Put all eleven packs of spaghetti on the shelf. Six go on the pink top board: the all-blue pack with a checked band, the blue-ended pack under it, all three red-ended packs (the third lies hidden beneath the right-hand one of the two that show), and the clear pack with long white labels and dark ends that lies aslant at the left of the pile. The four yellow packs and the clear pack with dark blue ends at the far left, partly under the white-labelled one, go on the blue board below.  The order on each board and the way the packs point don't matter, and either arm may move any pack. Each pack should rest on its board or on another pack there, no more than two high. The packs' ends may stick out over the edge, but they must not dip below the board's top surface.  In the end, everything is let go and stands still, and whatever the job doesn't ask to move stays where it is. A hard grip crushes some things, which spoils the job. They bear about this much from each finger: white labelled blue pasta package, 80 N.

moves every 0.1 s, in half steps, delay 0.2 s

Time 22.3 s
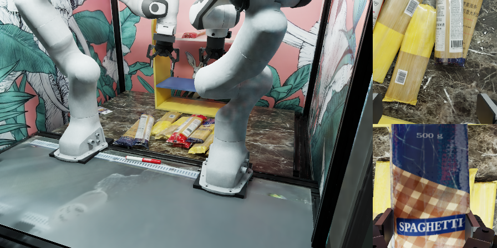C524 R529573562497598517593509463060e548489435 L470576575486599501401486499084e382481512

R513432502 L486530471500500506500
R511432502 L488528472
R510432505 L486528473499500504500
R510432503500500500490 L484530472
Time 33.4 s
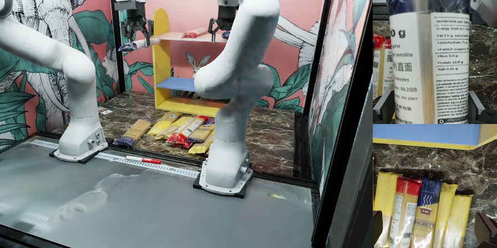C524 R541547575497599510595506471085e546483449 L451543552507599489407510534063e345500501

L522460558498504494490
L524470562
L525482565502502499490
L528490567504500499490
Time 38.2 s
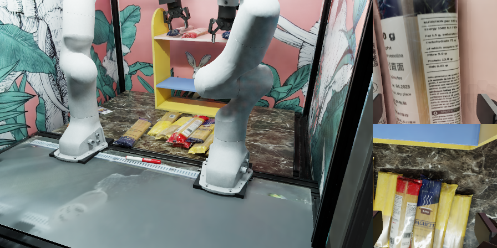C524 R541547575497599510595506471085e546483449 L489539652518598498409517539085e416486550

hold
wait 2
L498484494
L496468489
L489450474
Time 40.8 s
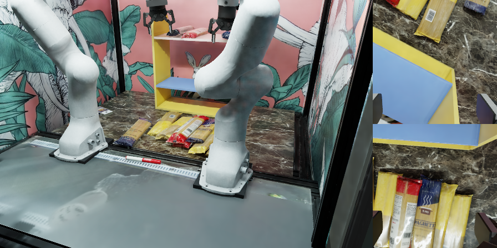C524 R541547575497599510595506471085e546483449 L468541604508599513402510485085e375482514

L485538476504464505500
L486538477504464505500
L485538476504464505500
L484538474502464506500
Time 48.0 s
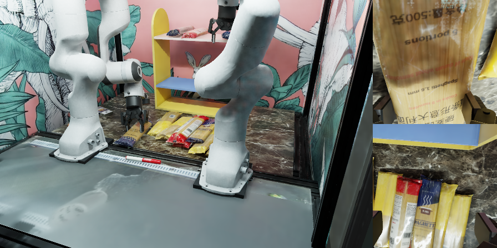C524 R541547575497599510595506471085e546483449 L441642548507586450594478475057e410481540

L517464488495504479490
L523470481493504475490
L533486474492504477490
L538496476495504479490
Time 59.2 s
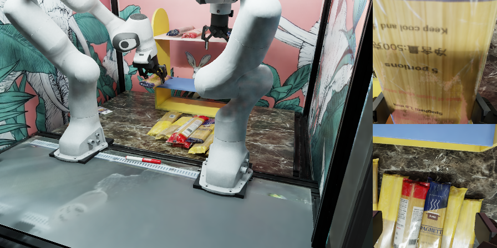C524 R532556576499599514596505472085e546483448 L462595592514592536405502531070e371484509

R456550501509500495500 L531510565509502495490e569482556
R454550501509500495500 L531508565509500495490
R453550504509500495500 L531508563509502495490
R455552505509500497500 L530512562506500498490
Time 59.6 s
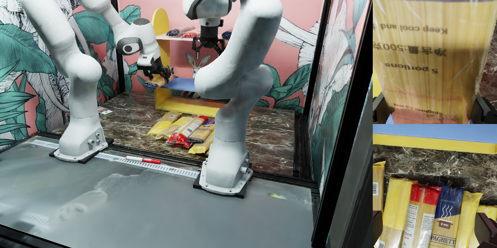C524 R522567576501598520596504472085e544483448 L467598606518590540406503535070e385480520

R455552505511500496500 L531512563506500498490
R455552503509500497500 L533510563
R454552501509502497500 L533508563505502496490
R455550505509502497500 L529510558
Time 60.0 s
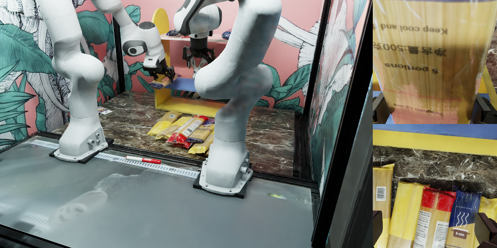C524 R512577577504596527596504472085e542482451 L472601619518588544406502535070e397479532

R455550505509500495500 L528512556
R455552503509500495500 L524514545
R455550505509500497500 L523514536
R457552504509500497500 L519512529
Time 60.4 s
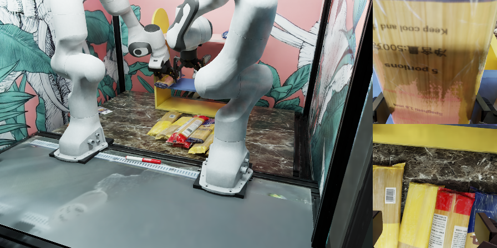C524 R502588577506594532596503472085e537480458 L476605632519587545406502535070e405481543

R457552504509500497500 L517512526
R455552505509500497500 L513504512503502497515
R455550505509502497500 L507498502501502497515
R456550507509502495500 L504498494499500498515
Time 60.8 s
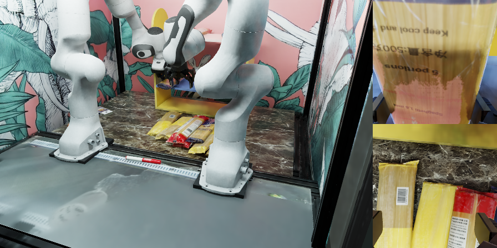C524 R493598577508592538596502473085e531479467 L479608638519587545407502535070e409484549

R454550508509500495500 L504498494499500498509
R451550506509500497500 L503500490
R453550506509500497500 L503500490
R472530505508500497500 L501498496
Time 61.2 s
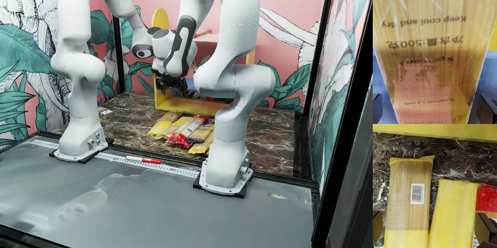C524 R483609578511589543596501473085e526479480 L479607639520587546407503535085e410484550

R479528505
R482528504506500498500
R475538500
R484522503
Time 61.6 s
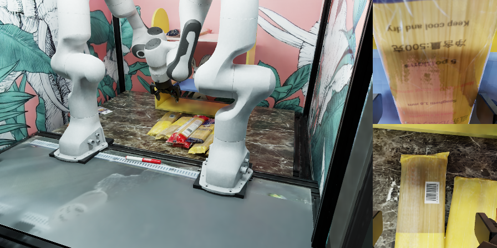C524 R477616578513587548596501473085e526481492 L480607638520587546407503536085e410484549

R492516503
R496518499502500499500
R493524498
R494518502
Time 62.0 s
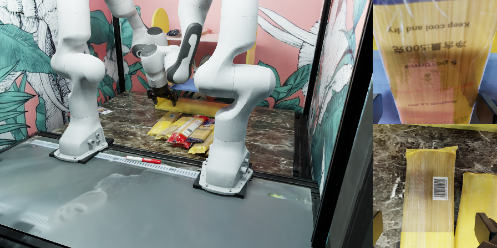C524 R474621578513586549596500473085e528483501 L480607638520587546407503536085e410484549

R497514503
R496514501502500499500
R494516500
R494514500
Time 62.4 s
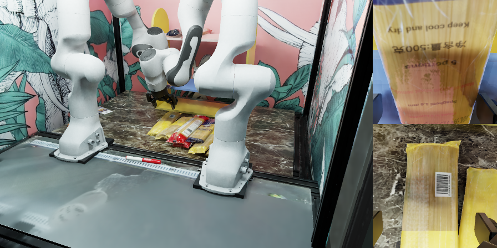C524 R473624579514586549596500473085e528485506 L480607638520587546407503536085e409484549

R498510501
hold
hold
hold
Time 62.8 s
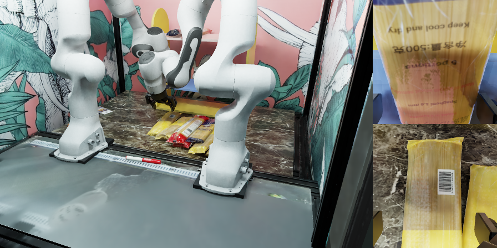C524 R472627579514586550596500472085e528486509 L480607638520587546407503536085e409484549

hold
R500506500
R500512500
R500516500
R498516501
R498514501
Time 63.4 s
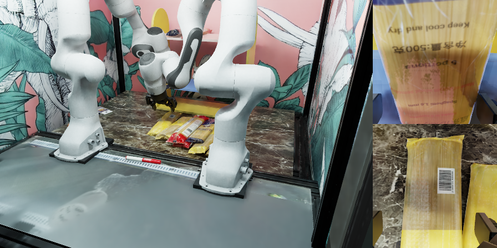C524 R472628578514586549596500473085e528487511 L480607638520587546407503536085e409484549

R498508501
hold
hold
hold
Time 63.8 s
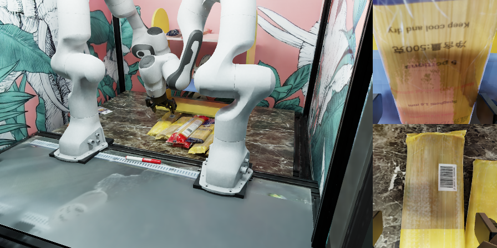C524 R472630578514586549596500473085e528488514 L480607638520587546407503536085e409484549

hold
R501510502502500499500 L495492487
R501520502 L491484474
R499534503 L482470455496500501500
R497536503503500501500 L478462448493500505500
R498534505 L478460442489500506500
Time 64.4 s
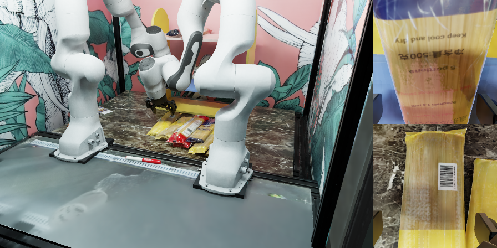C524 R472633578514585550596500473085e528490516 L479605634521587545407504536085e407482545

R498532501 L479462441491500505500
R499524503 L479470441491500505500
R499520503 L476474443491500505500
R487510505 L469478443491500503500
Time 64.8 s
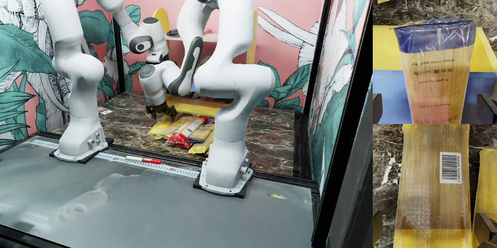C524 R472640579514585551596501473085e528494522 L474597623518590540407503536085e397479531

R477502506 L466478444491500503500
R467498509 L450484454491500505500
R467500507 L444484462491498505500
R475494507 L437486478492498503500
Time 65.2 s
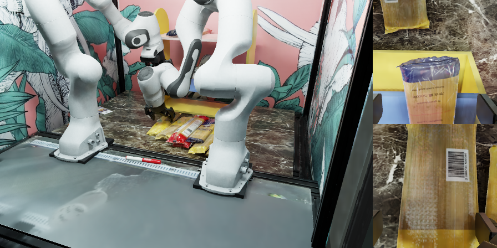C524 R469641580514584552596501473085e527496525 L467593611515593534407502535085e385480520

R484484503 L434490487492500503500
R499474503 L430494495492500503500
R507472502 L436494499495498504500
R512482498 L460494501
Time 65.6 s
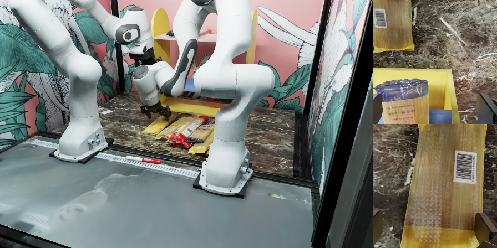C524 R465639581514584552596501473085e525497525 L454590606513595528406502535085e373483511

R510490499 L468496500499500503500
R508492499 L469498502
R509490501 L463496504499498503500
R510492499 L469494502
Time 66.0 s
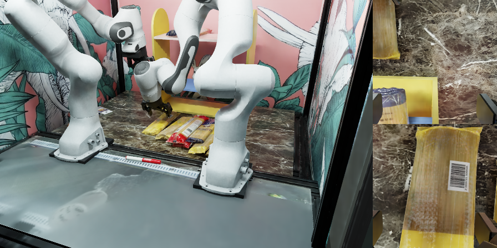C524 R467636582514584552596501473085e526494522 L446590606511596526406502534085e368486506

R506494498 L477498502499500503500
R503496497 L482498502
L480498505
L482496504501498502500
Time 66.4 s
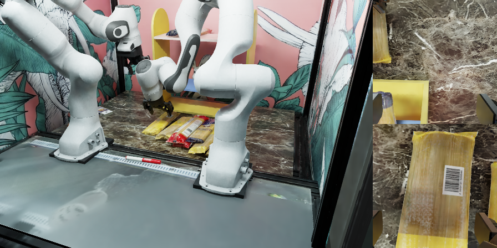C524 R468635582514584552596501473085e527493520 L441589605511596524406502534085e365488503

L480496503
L482496502
L488498502
L492500503
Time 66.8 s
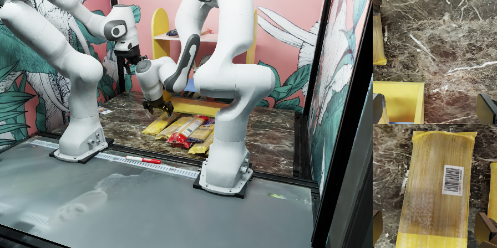C524 R468634582514585551596501473085e527493520 L438589606511597524406502533085e364488502

L497500503
L498498505
L498498505
L498498505
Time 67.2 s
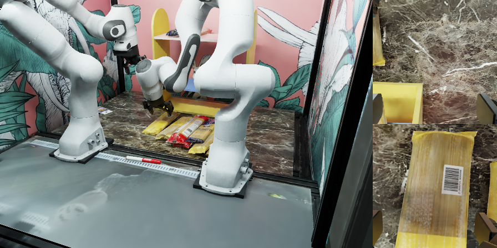C524 R468634582514585551596501473085e527492520 L437589605511597524406502533085e363489501

hold
hold
hold
hold
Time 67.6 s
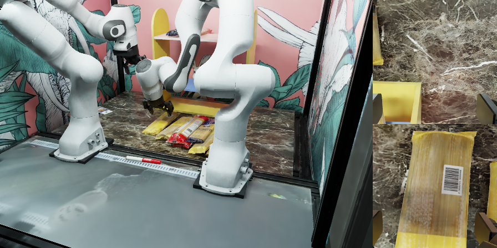C524 R468634582514585551596501473085e527493520 L436589606510596524406501533085e363489501

hold
R503512501499506498500
R505524502497510499500
R501536504497510499500
R500540506500508500500
R499538504
R499538503
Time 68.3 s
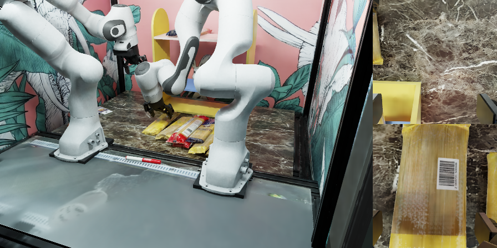C524 R469639582518586549594500467085e527496524 L436589606510596525406501533085e363489501

R497528503
R498522505
R497512503
R499506503
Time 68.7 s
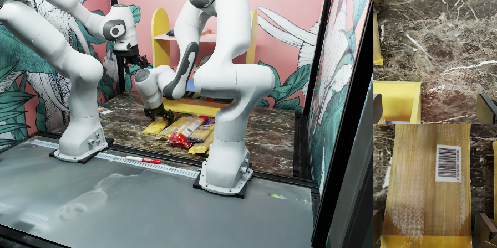C524 R470645582518585549594500466085e526500529 L436589606510596525406501533085e363489501

R499502504500500500494
R499500504500500500494
R499502503500500500490
R501502502500500500494
